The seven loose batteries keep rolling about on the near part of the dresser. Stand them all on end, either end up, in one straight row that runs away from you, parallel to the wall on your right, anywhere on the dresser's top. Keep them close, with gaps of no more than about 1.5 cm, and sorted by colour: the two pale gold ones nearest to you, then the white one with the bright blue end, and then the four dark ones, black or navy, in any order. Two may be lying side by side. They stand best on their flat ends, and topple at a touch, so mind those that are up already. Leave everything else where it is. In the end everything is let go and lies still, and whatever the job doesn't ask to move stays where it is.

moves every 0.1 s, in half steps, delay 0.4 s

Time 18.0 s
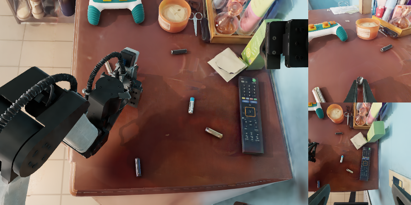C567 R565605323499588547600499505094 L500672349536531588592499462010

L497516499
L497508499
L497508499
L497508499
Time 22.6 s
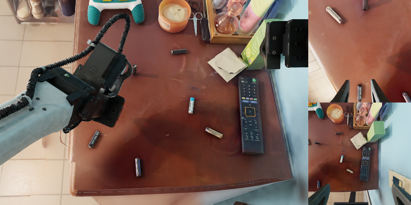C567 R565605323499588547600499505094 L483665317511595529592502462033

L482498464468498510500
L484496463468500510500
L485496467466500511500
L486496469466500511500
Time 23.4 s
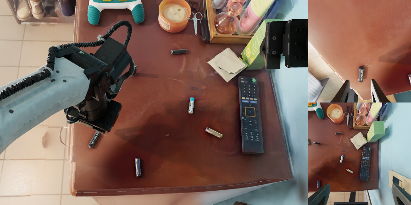C567 R565605323499588547600499505094 L479669309498600499593502463033

L490484476484502503500
L491484480486502502500
L492484482488502502500
L492484482488502502500
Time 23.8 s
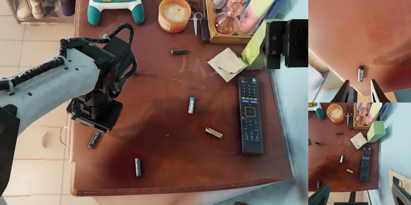C567 R565605323499588547600499505094 L479672308494599489593502463033

L492488482490502501500
L493492483490502503500
L494494487494502502500
L496496493
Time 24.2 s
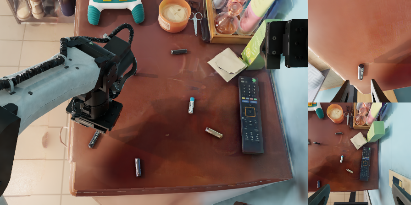C567 R565605323499588547600499505094 L478671307494599488593501463033

hold
hold
hold
hold
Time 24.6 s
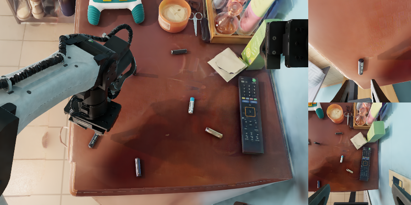C567 R565605323499588547600499505094 L477670305493598484593501462033

L501514497494502502500
L501528497489504506500
L501530496489504506500
L501532497489502506500
L504526499490502503500
L504528501490502503500
L504520501492502502500
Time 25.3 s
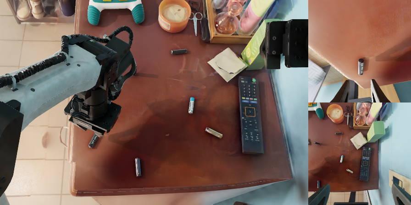C567 R565605323499588547600499505094 L477672304490597480592501461033

L502518499494502502500
L503516501494500502500
L503518501495500504500
L503522501495500504500
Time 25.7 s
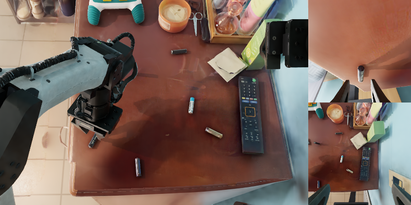C567 R565605323499588547600499505094 L477675304489596476592501460033

L502522499495500504500
L503516501
L503512503
L503508503
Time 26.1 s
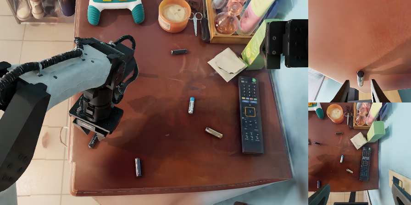C567 R565605323499588547600499505094 L477678304488596473592501460033

L503508503
L503508503
L503506503
L503504503
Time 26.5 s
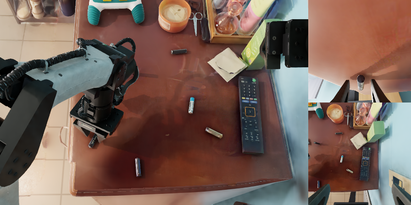C567 R565605323499588547600499505094 L477679304486595471592501460033

L503504503
L503504503
L503504503
L501504504
L501504504
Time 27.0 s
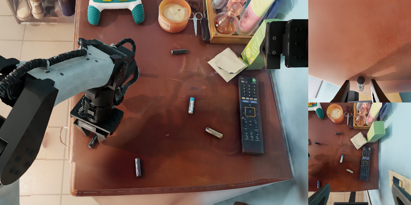C567 R565605323499588547600499505094 L477679304486595471592501460033

L501504504
L501504502
L501504504
L501504504
L501504502
L501504502502500499466
L501504502502500499466
L499504503502500499487
L496502501501500502491
L496502501501502502491
L498502501501502502491
L498486501504500499491
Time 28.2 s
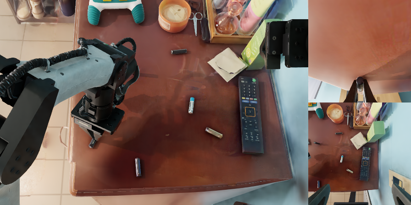C567 R565605323499588547600499505094 L478679304487595471592500460010

L498470501506500498491
L499464503515500493491
L501456502522500491491
L502444506537500484491
L503434510545500482491
L504430513550498480491
L511432520550498480491
L514438525550498480491
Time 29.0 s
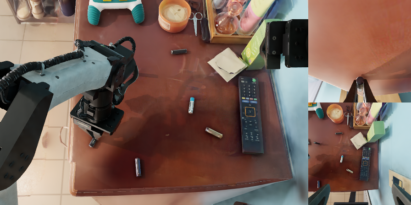C567 R565605323499588547600499505094 L478678305491597478592499460010

L518442530552496479491
L519444534554496479491
L523442539555496476491
L525442546555494476491
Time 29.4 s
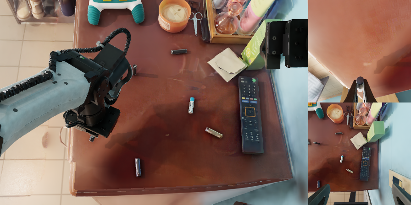C567 R565605323499588547600499505094 L479671306500600499592499460010

L528442550557494475491
L531444551559492475491
L532442553561492474491
L531440557563490474491
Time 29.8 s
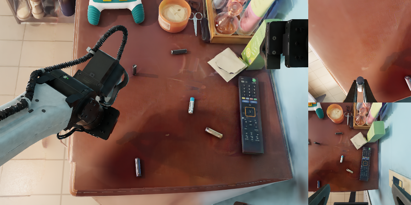C567 R565605323499588547600499505094 L481667309510597521592500460010

L533434563564490471491
L533430565566488470491
L536424566568488470491
L536420566568484470491
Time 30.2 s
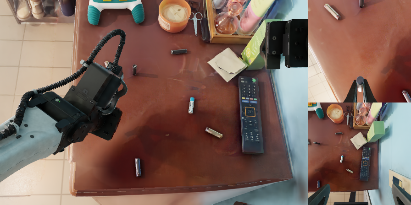C567 R565605323499588547600499505094 L484666314517589542592501462010

L534418567570482469491
L531424566569478472491
L528436562567476472491
L526450561562472476491
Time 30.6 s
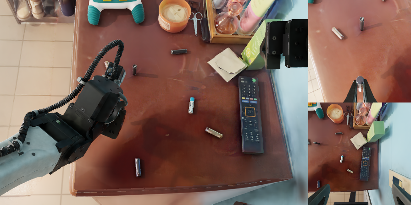C567 R565605323499588547600499505094 L488665320522575563593502464010

L523458560557468475491
L523470558548466478491
L519478553539468479491
L515464546533476477491
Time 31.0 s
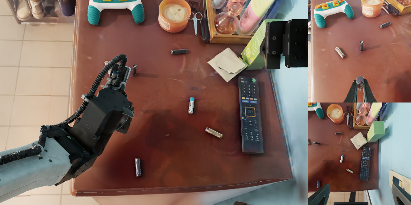C567 R565605323499588547600499505094 L492664327522555580596505471010

L520452548528482476491
L523448547524488478491
L524456543519492481491
L520466536516494484491
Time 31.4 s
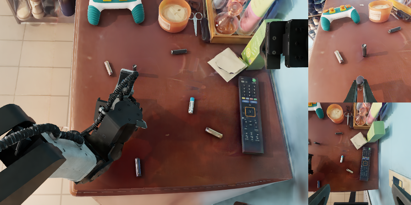C567 R565605323499588547600499505094 L495672332512544589598509482010

L517470532515494487491
L517470532513494488491
L513464527513496488491
L509464529513496488491
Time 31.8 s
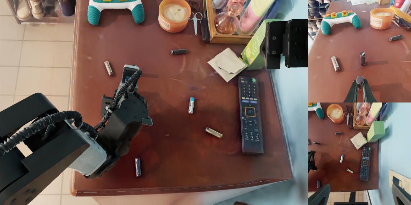C567 R565605323499588547600499505094 L497672337511538592599505486010

L507468529513494488491
L509470529512496490491
L510470524512496490491
L507472521510496491491
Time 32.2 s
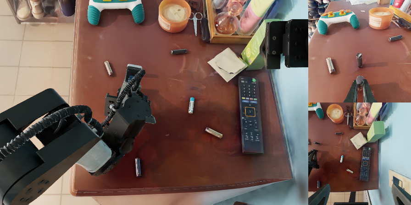C567 R565605323499588547600499505094 L499673338511538592599505486010

L506472519510498491491
L504472518510498491491
L504472518508498493491
L505472515508498493491
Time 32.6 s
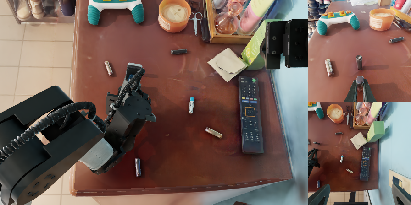C567 R565605323499588547600499505094 L499674340511536593599504487010

L507472515506498494491
L507472515506498494491
L506474513506498494491
L503478510504498494491
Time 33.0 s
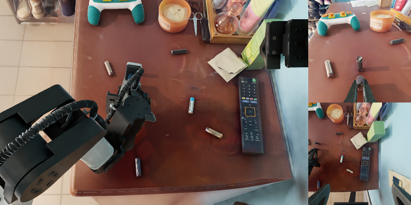C567 R565605323499588547600499505094 L499674341510535593599503488010

L502482506505498496491
L501484504
L501484504
L501486504
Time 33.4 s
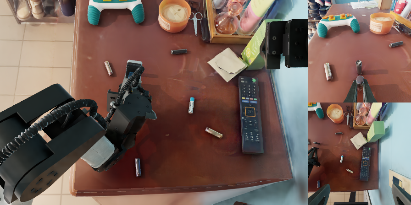C567 R565605323499588547600499505094 L500673342510534593599502488010

L501486502
L501488502
L501490502
L501492502
L502494499
L502496499
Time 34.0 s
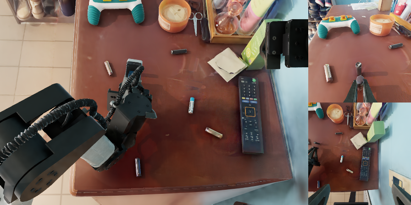C567 R565605323499588547600499505094 L500672342510533594599501489010

hold
hold
hold
hold
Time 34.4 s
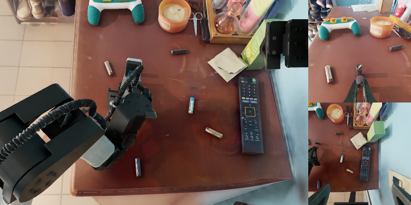C567 R565605323499588547600499505094 L500671343510532594599501489010

L502506506
L501510510
L501512510
L499522509
L496532506495502504491
L496542501495502504491
L497552499494502506491
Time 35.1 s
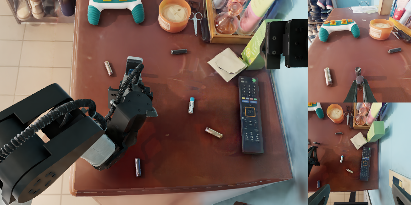C567 R565605323499588547600499505094 L501670343510531595599500489010

L497552497492504507491
L497544497492504507491
L499534496493504504491
L499534496493504504491
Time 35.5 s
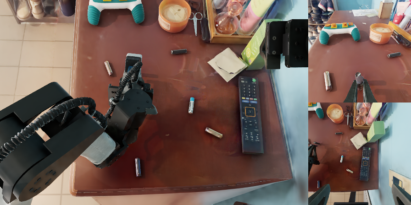C567 R565605323499588547600499505094 L501669345510529595599498490010

L499536496493504504491
L499536496494504506491
L499532496493504504491
L499522498495504504491
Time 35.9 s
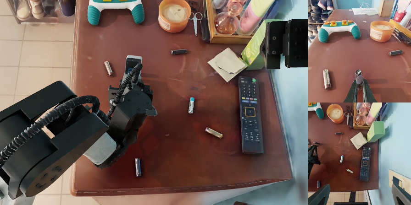C567 R565605323499588547600499505094 L501670345510529595600498490010

L502510499
L501506497
L499504498
L499504498
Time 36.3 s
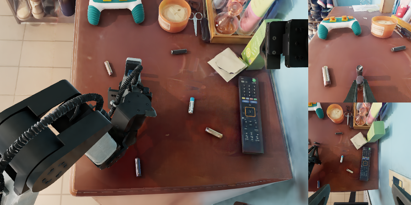C567 R565605323499588547600499505094 L500674345510531595599500490010

L499504498
L499504498
L499504498
L499504498
L499504498
